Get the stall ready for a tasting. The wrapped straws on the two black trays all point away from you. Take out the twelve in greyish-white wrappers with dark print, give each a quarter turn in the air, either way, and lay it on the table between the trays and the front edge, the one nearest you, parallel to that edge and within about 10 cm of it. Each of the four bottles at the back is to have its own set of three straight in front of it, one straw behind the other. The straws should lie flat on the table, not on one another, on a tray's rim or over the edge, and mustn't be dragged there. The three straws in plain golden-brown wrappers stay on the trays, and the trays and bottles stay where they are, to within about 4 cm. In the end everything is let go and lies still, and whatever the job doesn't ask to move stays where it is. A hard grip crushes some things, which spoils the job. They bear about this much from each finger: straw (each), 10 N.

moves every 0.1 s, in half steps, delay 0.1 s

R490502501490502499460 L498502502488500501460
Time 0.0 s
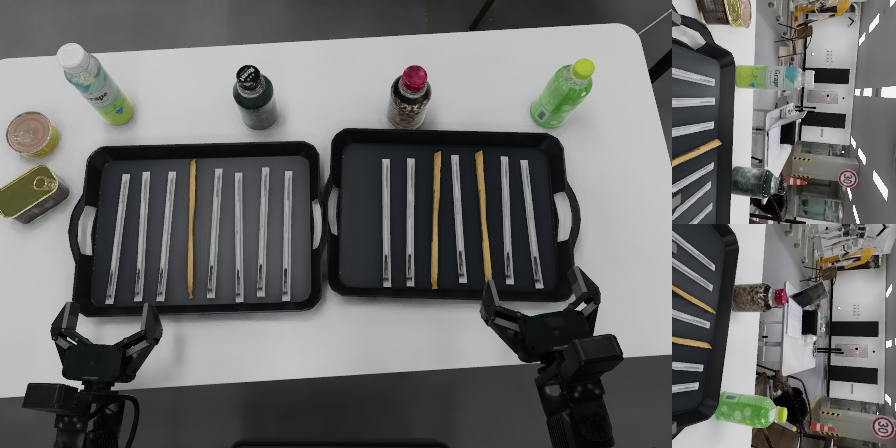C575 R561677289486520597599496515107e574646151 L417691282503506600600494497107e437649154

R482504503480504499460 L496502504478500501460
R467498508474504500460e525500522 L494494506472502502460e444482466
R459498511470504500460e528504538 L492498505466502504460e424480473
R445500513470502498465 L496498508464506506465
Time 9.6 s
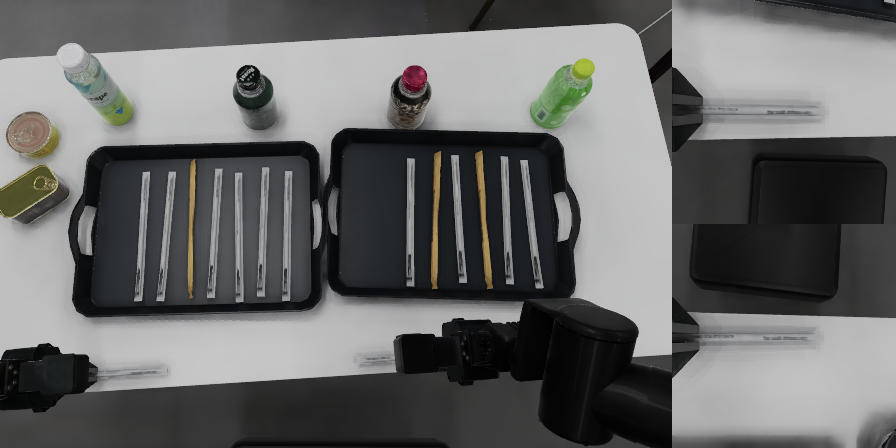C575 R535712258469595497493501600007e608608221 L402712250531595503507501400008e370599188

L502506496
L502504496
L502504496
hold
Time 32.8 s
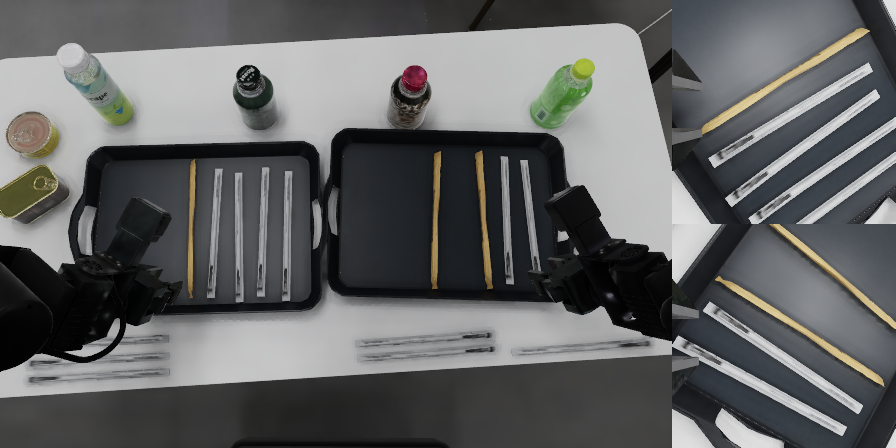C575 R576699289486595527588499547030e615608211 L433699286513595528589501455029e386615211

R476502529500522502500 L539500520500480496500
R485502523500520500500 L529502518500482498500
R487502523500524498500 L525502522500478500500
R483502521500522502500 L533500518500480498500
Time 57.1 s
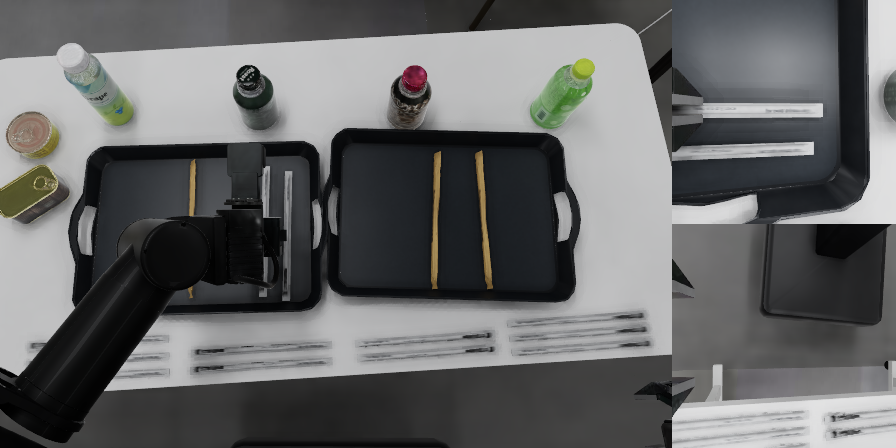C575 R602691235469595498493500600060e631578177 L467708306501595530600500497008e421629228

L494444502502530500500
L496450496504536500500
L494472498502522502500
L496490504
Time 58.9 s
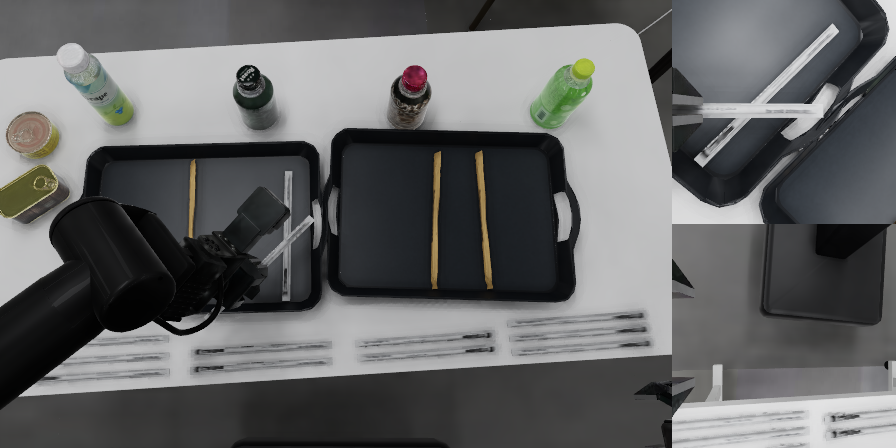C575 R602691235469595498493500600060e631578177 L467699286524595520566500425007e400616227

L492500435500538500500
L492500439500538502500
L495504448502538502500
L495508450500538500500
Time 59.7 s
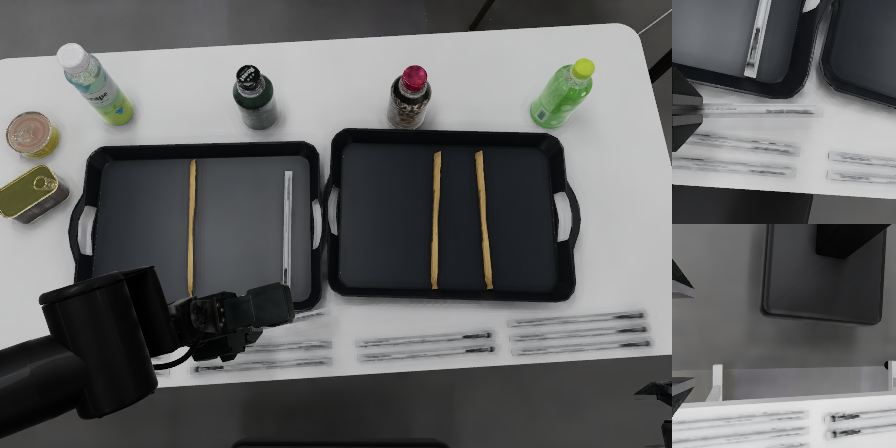C575 R602691235469595498493500600060e631578177 L466703267531595505516500401007e391608224

L496534494500518500500
L498522498500512502500
L500516500
L502516502e504514494
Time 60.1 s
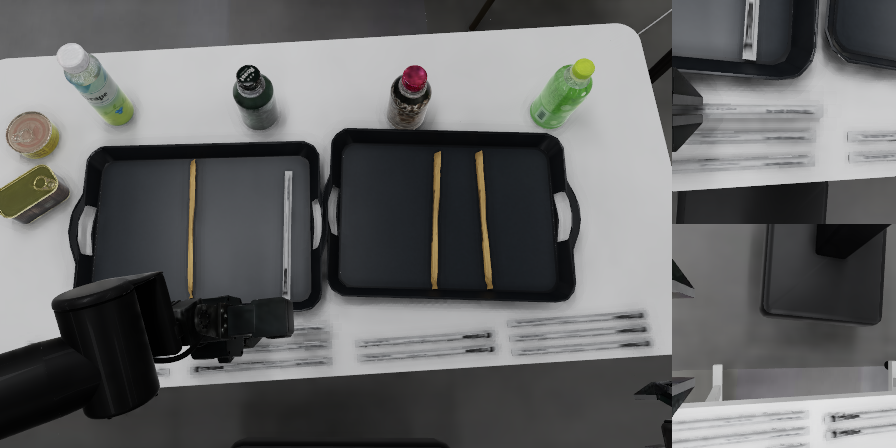C575 R602691235469595498493500600060e631578177 L466709267531595502507500400007e392608225

L500516500e503516492
L502516494
L502516498
L502516500
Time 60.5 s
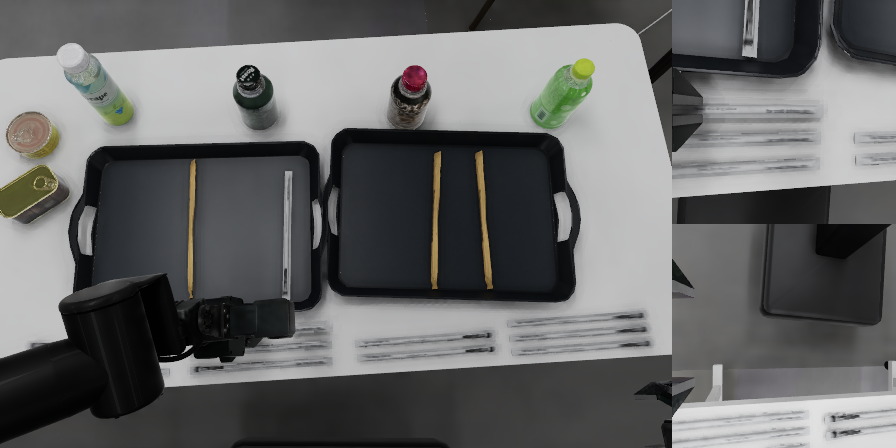C575 R602691235469595498493500600060e631578177 L465712267531595502507500400007e393610224

L502512498
L502506498
L500504498
hold
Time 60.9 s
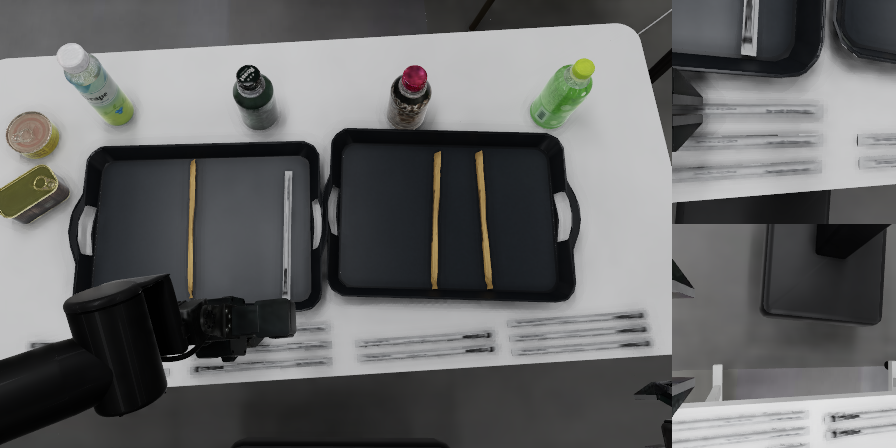C575 R602691235469595498493500600060e631578177 L466713267531595502507500400007e394611225

hold
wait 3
L500500500500500500509
L500498500500500500509
L500482500500492498507
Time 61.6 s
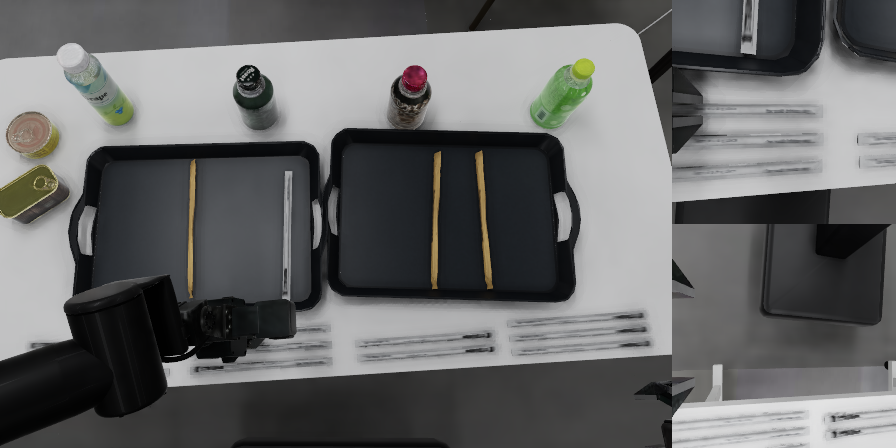C575 R602691235469595498493500600060e631578177 L466713267531595502507500400014e393611224

L500464500500482498500
L502446506502472498500
L503436508502464498500
L507446512502462498514
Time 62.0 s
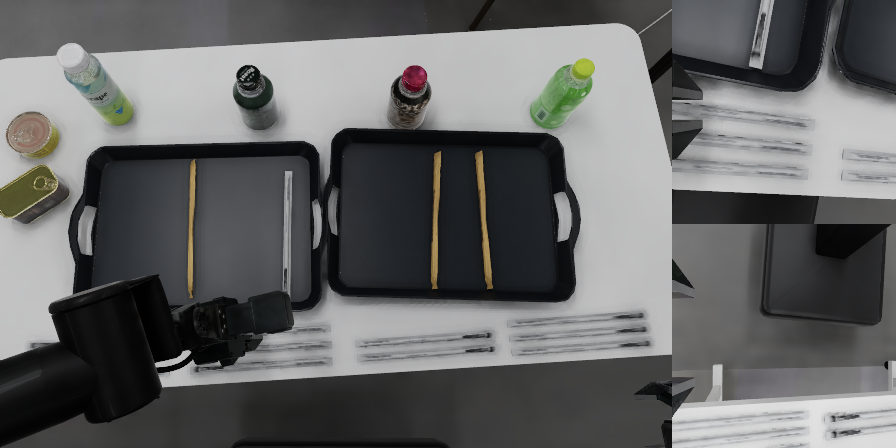C575 R602691235469595498493500600060e631578177 L465704267530595509527500404016e392611222

L511460519502462498514
L515480523500462498509
L520490527500464496500
L518498531500462496500
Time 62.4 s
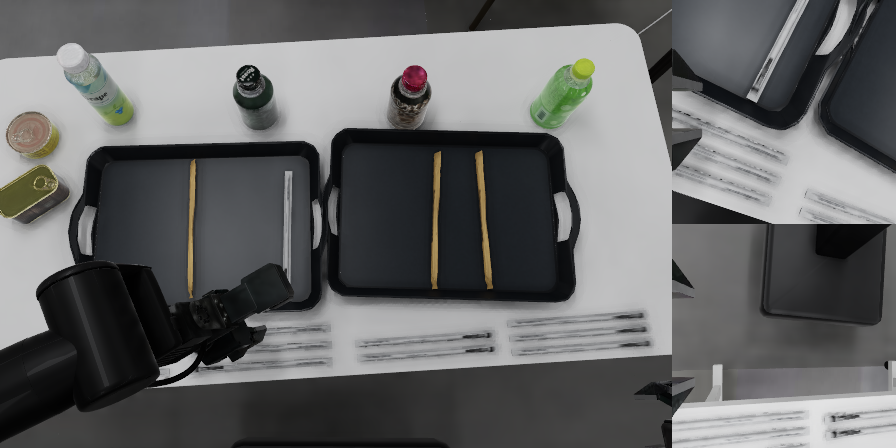C575 R602691235469595498493500600060e631578177 L467699272527595518552501415029e394616221

L518498533500462496500e535548492
L520498535500462496500
L524500536500460496500
L524502538500460498500
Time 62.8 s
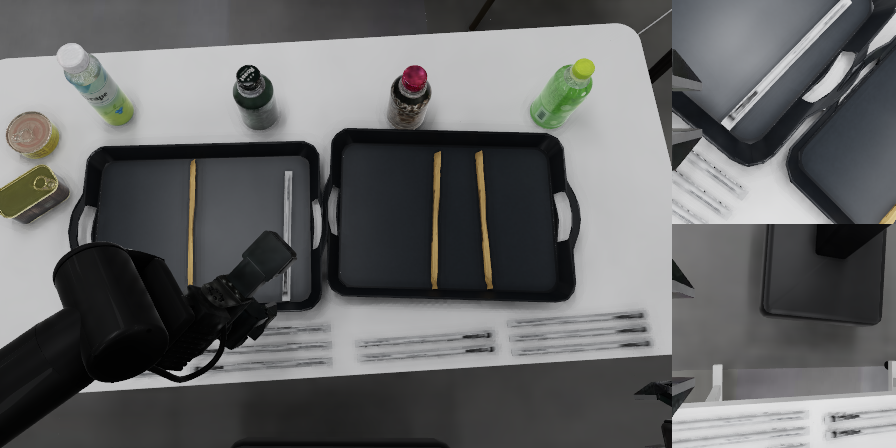C575 R602691235469595498493500600060e631578177 L470699279521594527575502434029e401624220

L524502538498462496500
L524502538500462496500
L520502535500464496500
L517502517498478496500
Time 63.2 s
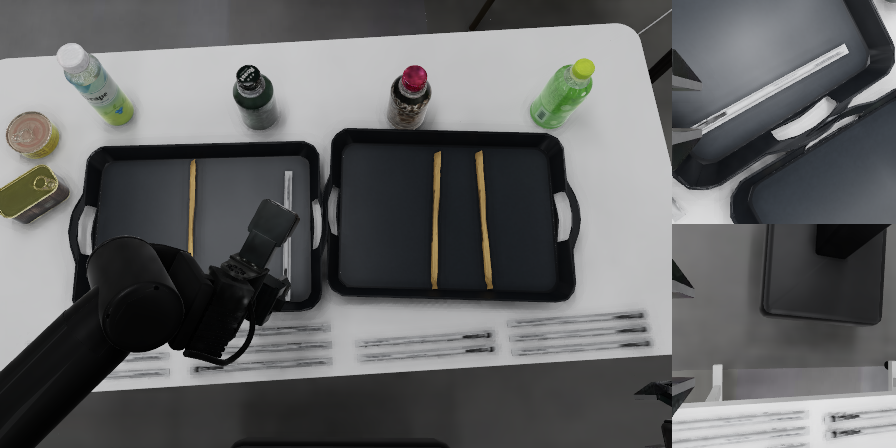C575 R602691235469595498493500600060e631578177 L474700287514594532590501457029e409630219

L511500517500480498500
L511500521500476498500
L513500517500476498500
L509500509500486498500
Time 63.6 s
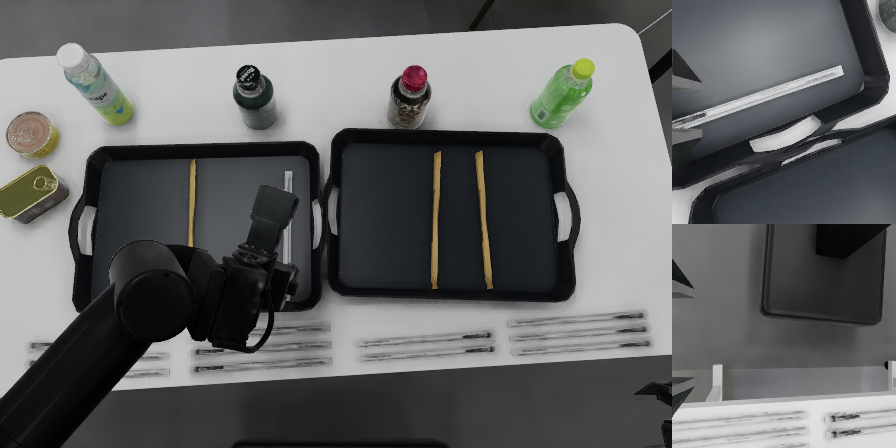C575 R602691235469595498493500600060e631578177 L475700291509594534596502472029e414634219

L510500507500486496500
L507500512500478498500
L509502513500476498500
L510500507500484498500
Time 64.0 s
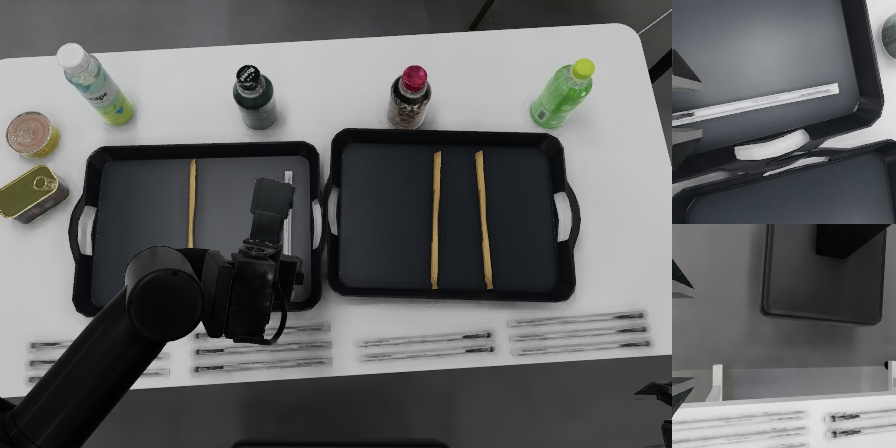C575 R602691235469595498493500600060e631578177 L476700293504593536599501485030e418636218

L506500504500478498500
L506500506500468496500
L508502501498480496500
L506502498
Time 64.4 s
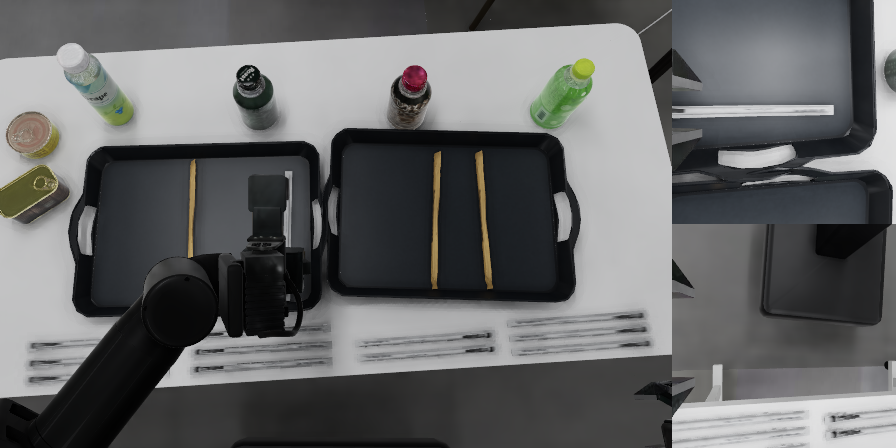C575 R602691235469595498493500600060e631578177 L477700294500593536600500501030e421639216

hold
L502496502
L502496502
L502496502
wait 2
L500510528504500500500
L500524556508500501500
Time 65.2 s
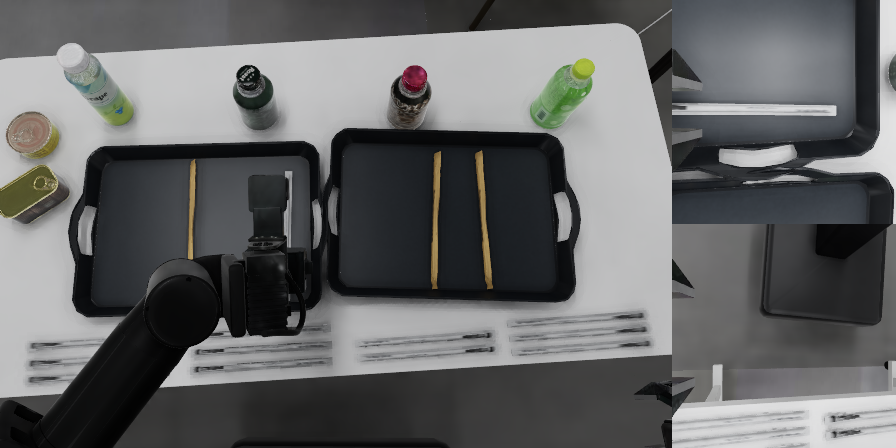C575 R602691235469595498493500600060e631578177 L477701296500593537600499501030e422639217

L497516540
L500526528504500500500
L500548534
L499548520502502502500
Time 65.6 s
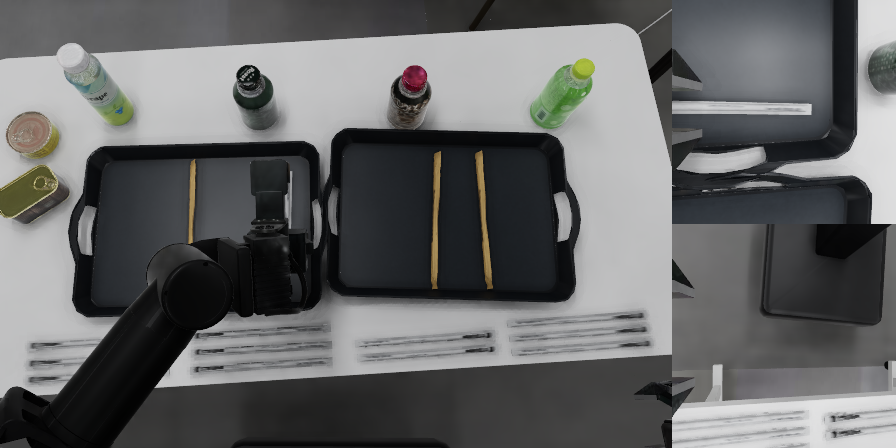C575 R602691235469595498493500600060e631578177 L477708305501591540600499502030e425637220

L499534508
L502518500500500502478
L498508498500500502478
L500500502500500500487
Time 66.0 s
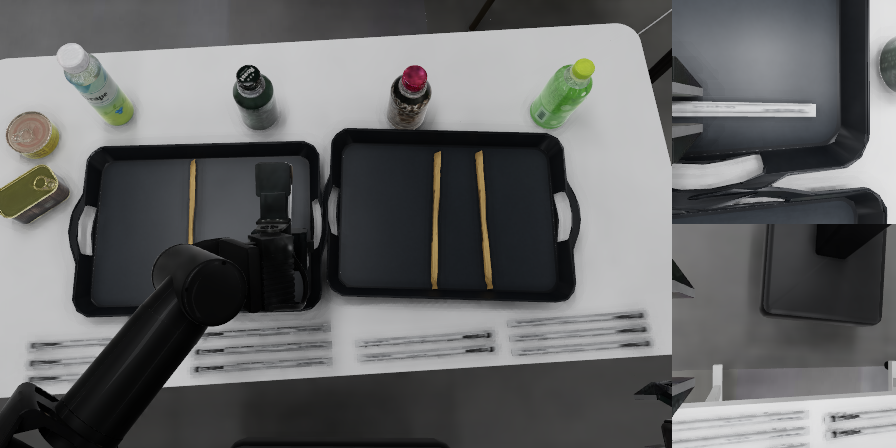C575 R602691235469595498493500600060e631578177 L477712306500591541600500501009e427637221

hold
hold
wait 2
L500484500
L500468500
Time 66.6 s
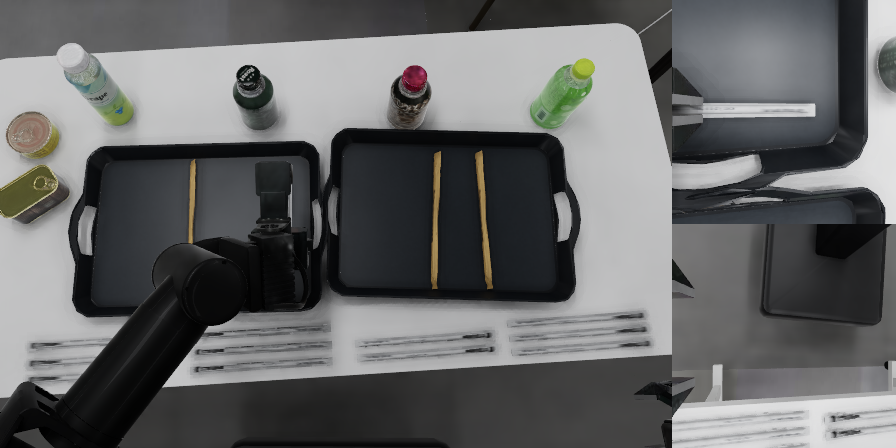C575 R602691235469595498493500600060e631578177 L477712305500592540600500501008e427636222

L498450504502510500500
L496444502502520500500e463476516
L500446502502528500500e463470522
L504452500502536502500
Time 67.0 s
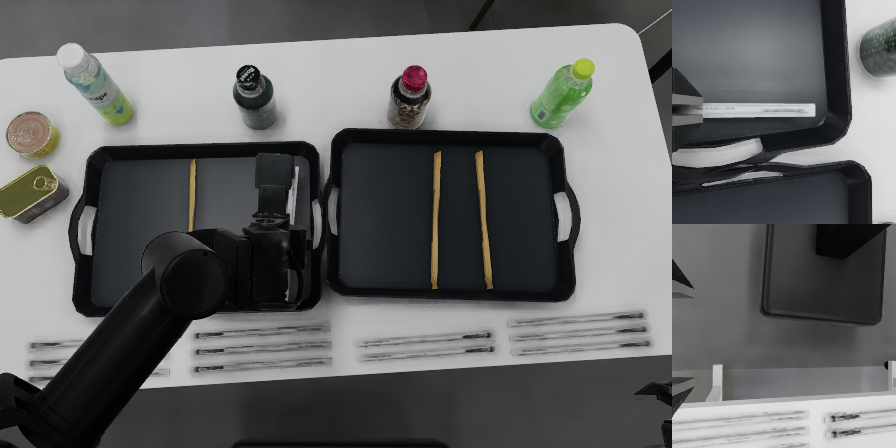C575 R602691235469595498493500600060e631578177 L478702305506591540599499488008e423634224

L504472500502522502500
L496488506
hold
hold
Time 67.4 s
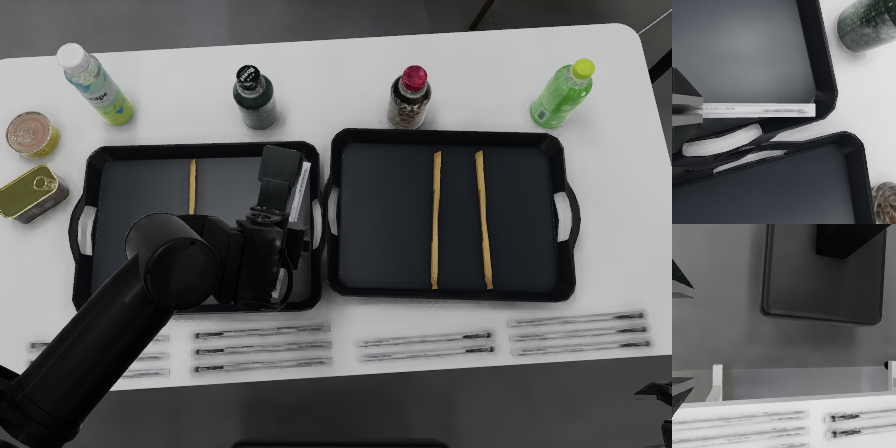C575 R602691235469595498493500600060e631578177 L479698305509591540598500478008e420630226

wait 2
L506500494500516500500
L517502489500534500500
L529498484500538500500
L542496477502538502500
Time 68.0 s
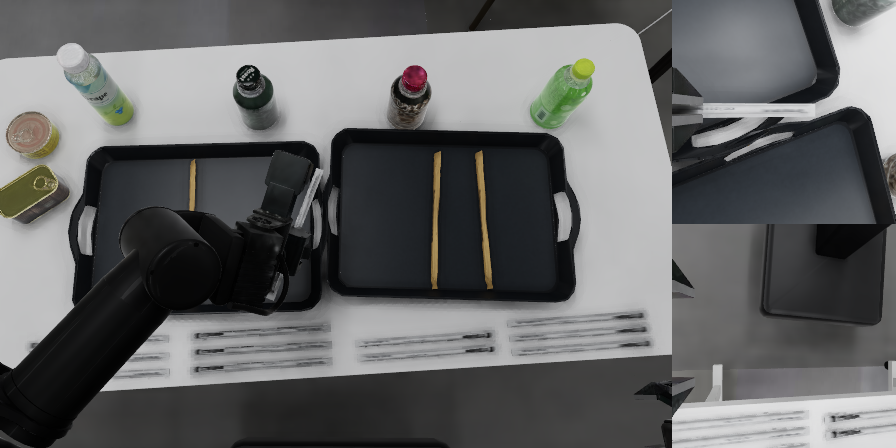C575 R602691235469595498493500600060e631578177 L482699302517591537592499460008e419628228

L554496467502536502500
L561498462500534500500
L548498473500526500500
L548498473500524500500
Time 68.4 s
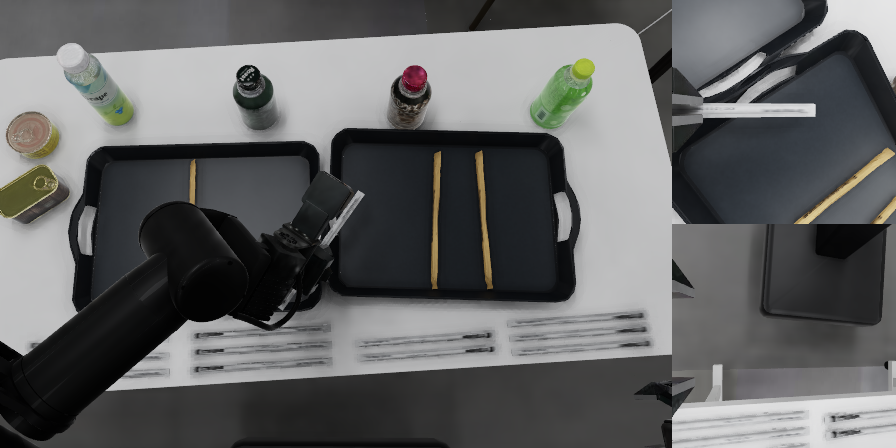C575 R602691235469595498493500600060e631578177 L493699295525591532580500440008e420626231

L556498467500526500500
L560498464500526500500
L560496464502526500500
L563498462502528500500
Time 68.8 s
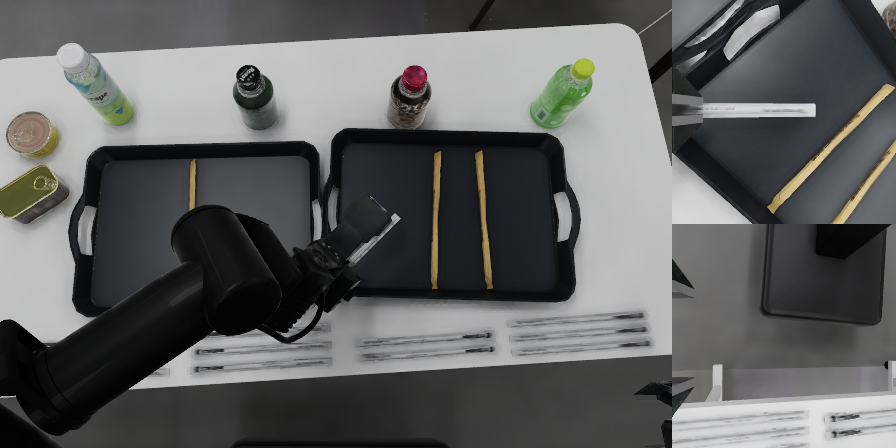C575 R602691235469595498493500600060e631578177 L503699289530591528568500426008e424625233

L563498462500526500500
L560498464500528500500
L565498462500530500500
L554496467502526500500
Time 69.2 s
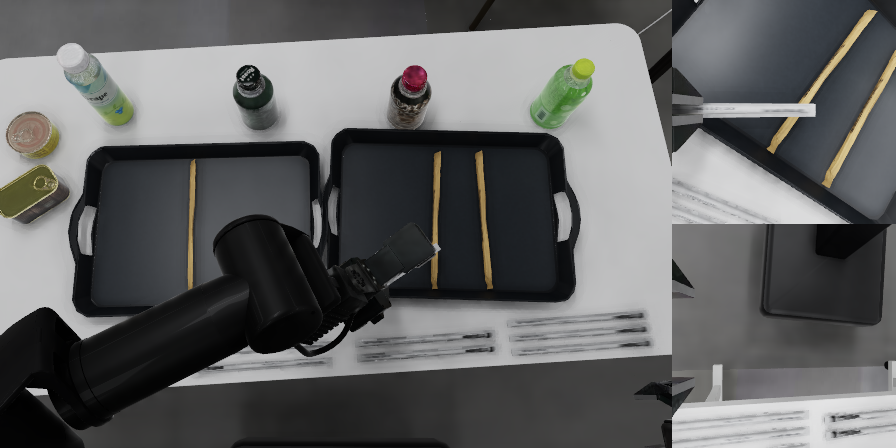C575 R602691235469595498493500600060e631578177 L516699280535591521551500414008e430623236

L554500467502530500500
L558506466500536500500
L542502477500522500500
L527508486502522500500
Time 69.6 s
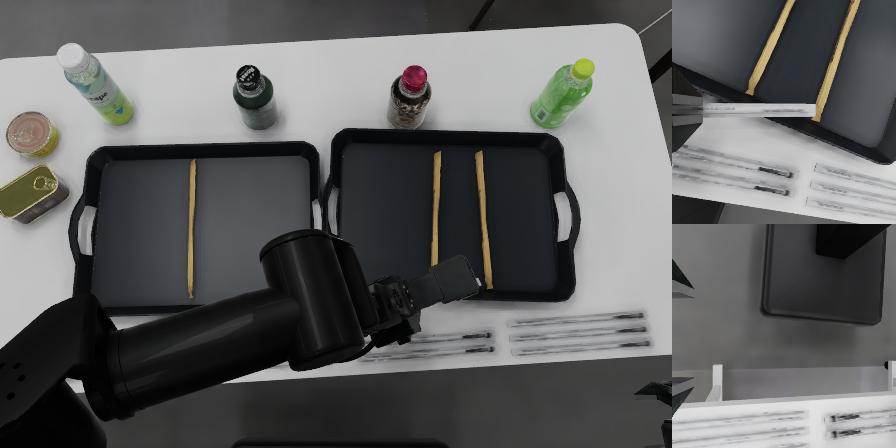C575 R602691235469595498493500600060e631578177 L526699274539591513533500406008e436620239

L529518482500534500500
L521530485502534502500
L508534499502524502500
L500534500500518502500
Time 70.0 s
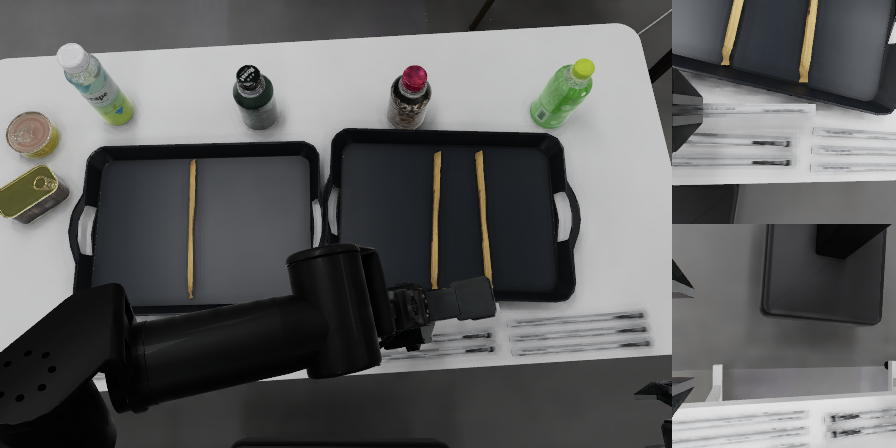C575 R602691235469595498493500600060e631578177 L530705271541591505512500401008e439617241

L500520500502512500500
L500516500
L500516500
L500518498
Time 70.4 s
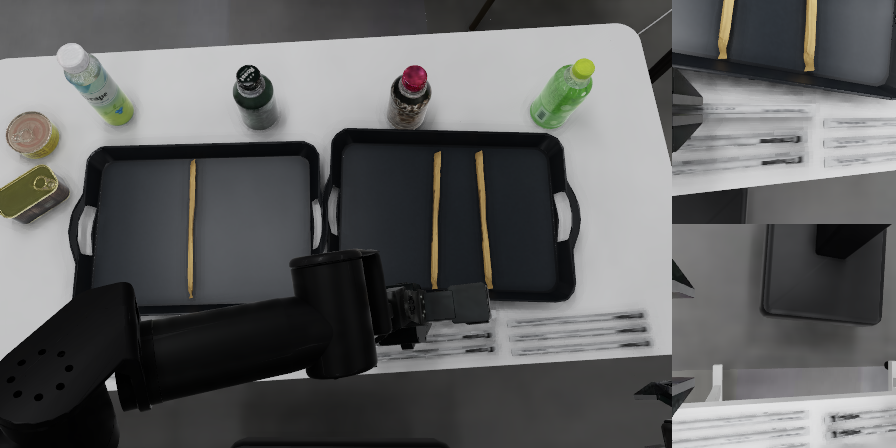C575 R602691235469595498493500600060e631578177 L530709272541591504507501400008e441617241

L502518496e509518489
L502516496e509518489
L504514494
L506510496
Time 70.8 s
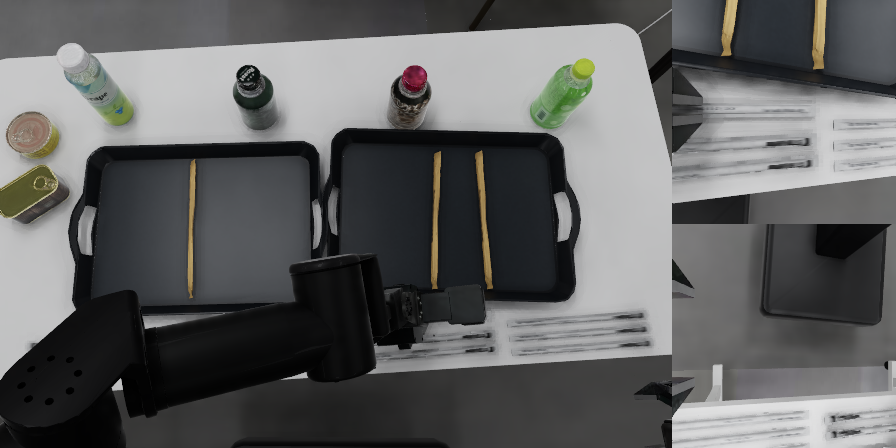C575 R602691235469595498493500600060e631578177 L530712271541591503507501400008e441619240

L504506498
L504502496
hold
hold
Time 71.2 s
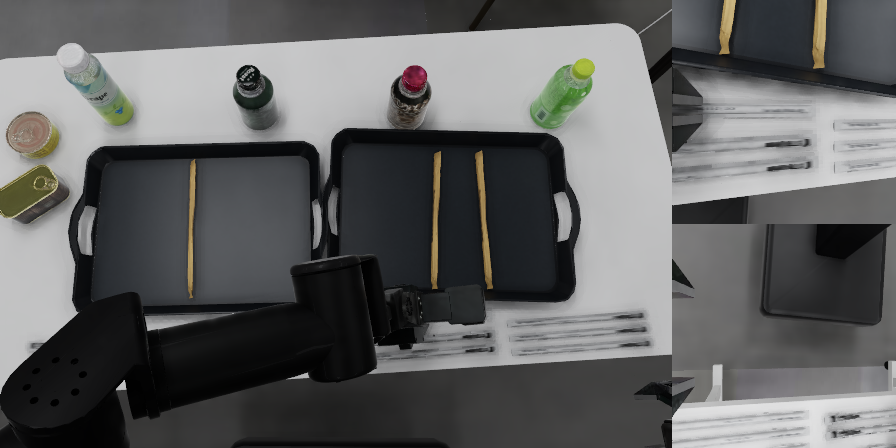C575 R602691235469595498493500600060e631578177 L530713271541591503507501400008e442620240

hold
hold
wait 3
L500500500500500500509
L500500500500500500509
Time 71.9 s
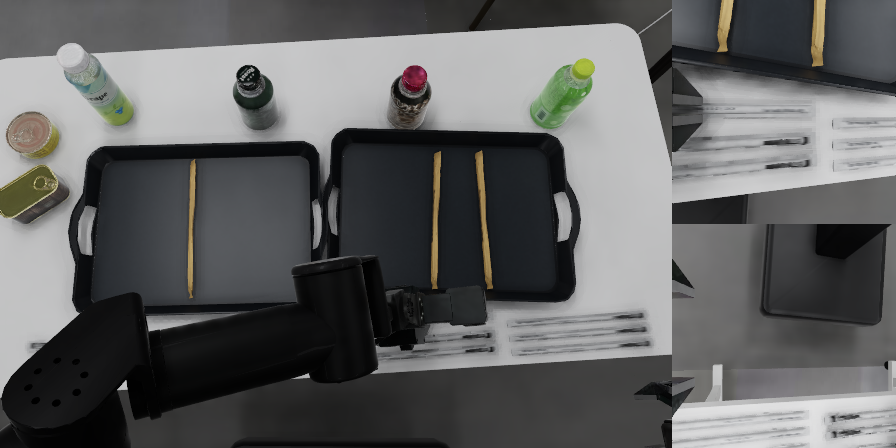C575 R602691235469595498493500600060e631578177 L530713271541591503507501400010e442620240

L500482500500500500506
L500464500
L498444506
L494436508
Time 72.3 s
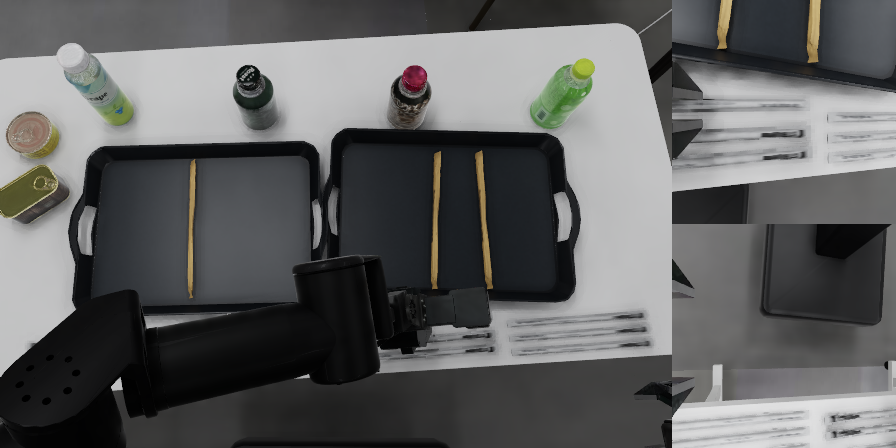C575 R602691235469595498493500600060e631578177 L530707270541591502506500400015e440618241

L482442503502500500540
L472452498502500500540
L456472491500500500532
L447484487500500498514e441506486
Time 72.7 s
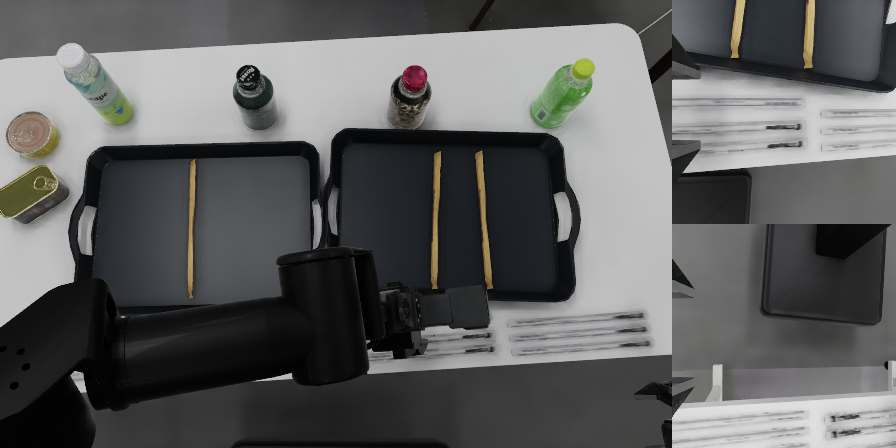C575 R602691235469595498493500600060e631578177 L525698268541591502506500400055e432615242

L435492482502498500505e431508480
L434496472
L455496481
L453496485
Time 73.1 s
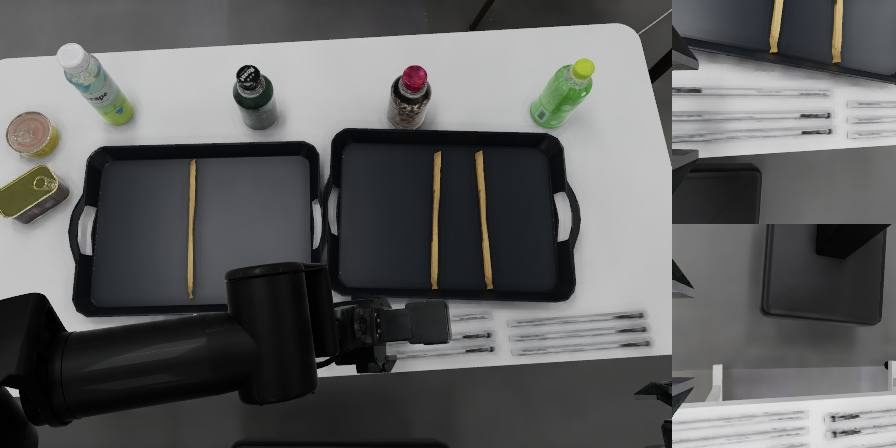C575 R602691235469595498493500600060e631578177 L513697264540591503507500400060e420615239

L441494478
L437498478
L439498476
L436496474
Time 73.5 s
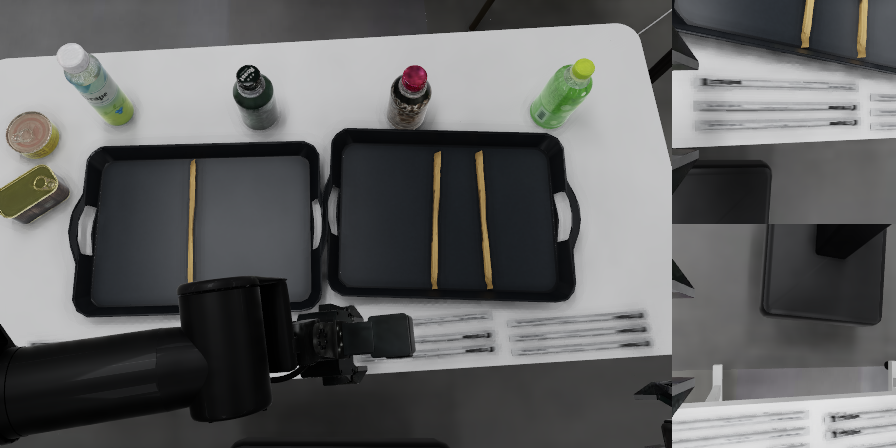C575 R602691235469595498493500600060e631578177 L502696260541591503507500400060e409613235

L431496476
L432496474
L432496474
L430496473
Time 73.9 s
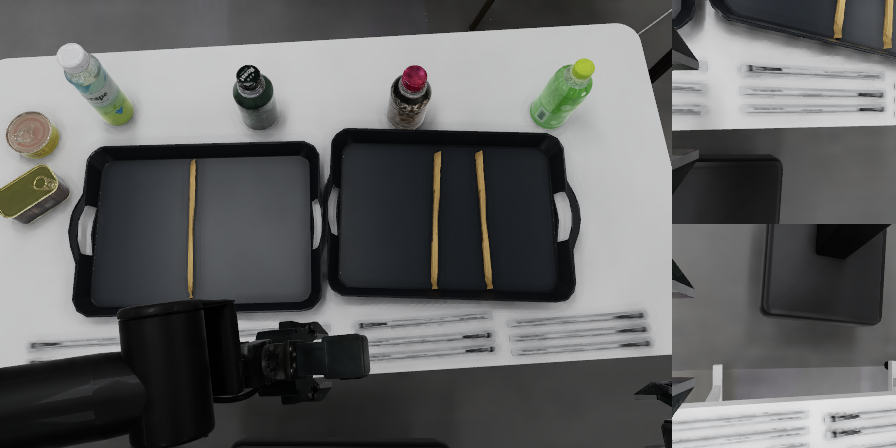C575 R602691235469595498493500600060e631578177 L489695254541591503507500400060e397610229

L455496485e462492470
L455496485e464490466
L445494477
L428496471
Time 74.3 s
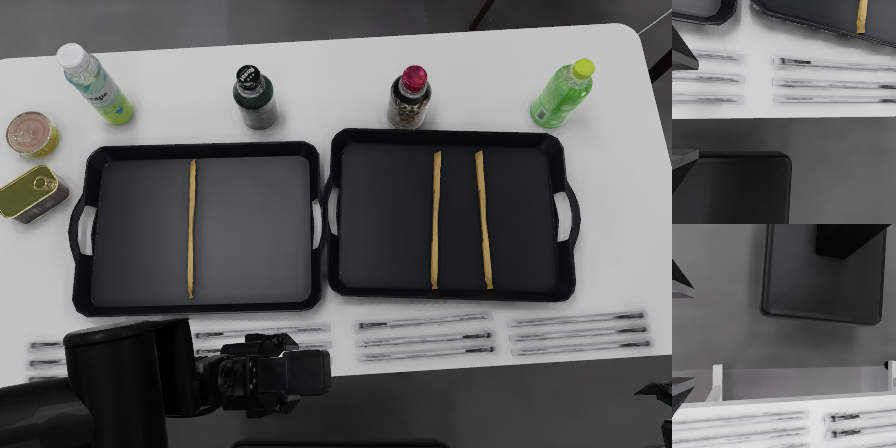C575 R602691235469595498493500600060e631578177 L478694250541591503507501400060e389607222

L455498481
L455496483
L445492478
L430496473
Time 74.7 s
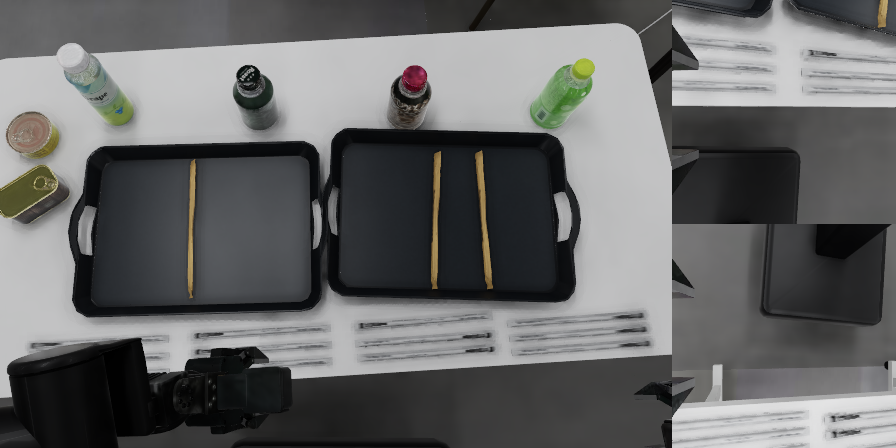C575 R602691235469595498493500600060e631578177 L468694246541591503506501400060e380601213

L430496473
L430496472
L435496476
L437496476
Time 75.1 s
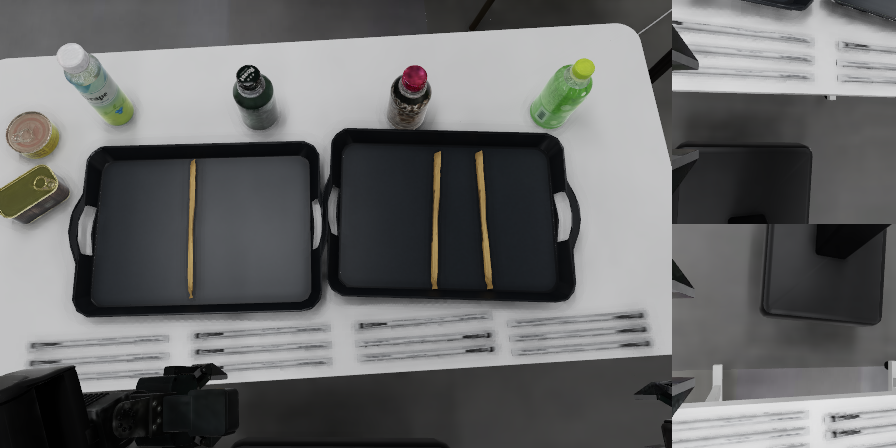C575 R602691235469595498493500600060e631578177 L455693240541591503506500400060e373595202

L436496474
L447498479
L455498479
L459496481
